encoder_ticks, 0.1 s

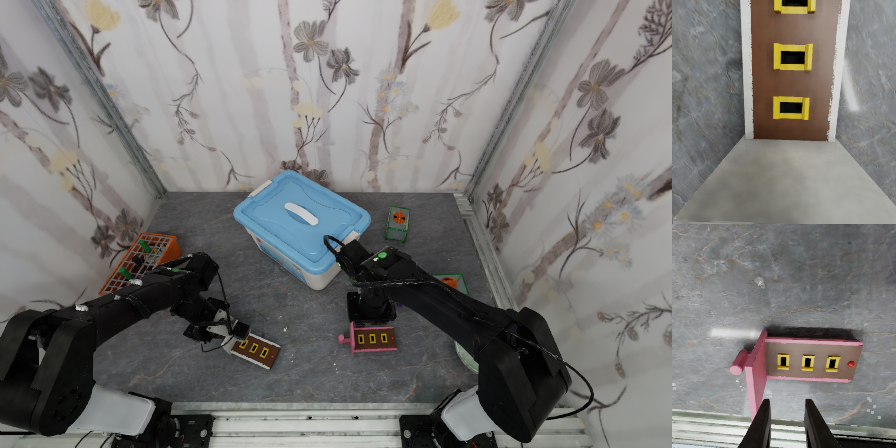R joints 37 90 66 -65 -2 33, 217 -138 105, 0 4 -100, 6 -100 -4, 24. L joints -12 88 46 -50 14 100, 211 222 32, -9 -23 -97, -93 36 0, 14. Camera -57 -60 803, 63 -1 -77, 0 -100 1
2465,3071,2802,1313,2028,2426,24,1909,3053,2569,1480,2212,3186,14

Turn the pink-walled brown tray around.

2508,3095,2835,1297,2046,2497,24,1909,3053,2568,1480,2212,3186,0
